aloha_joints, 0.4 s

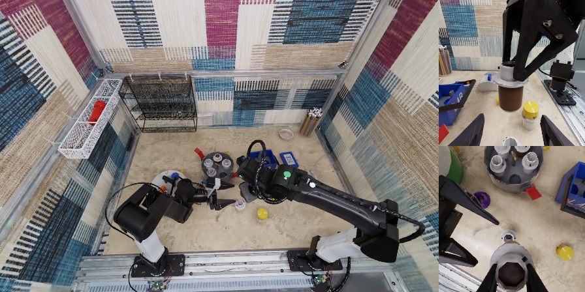R joints 58 82 80 -62 15 27, 215 -45 216, 43 22 -88, 47 -88 0, 30. L joints -30 98 22 81 59 -4, 218 10 169, 1 -100 5, -100 -1 1, 63. Camera -113 60 882, 63 -1 -78, -3 -100 -1
[-0.531, 1.707, 0.387, 1.406, 1.036, -0.071, 0.68, 1.021, 1.425, 1.402, -1.088, 0.265, 0.465, 0.33]

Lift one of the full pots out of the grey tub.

[-0.525, 1.716, 0.403, 1.418, 1.050, -0.077, 0.69, 1.022, 1.425, 1.401, -1.084, 0.265, 0.466, 0.16]
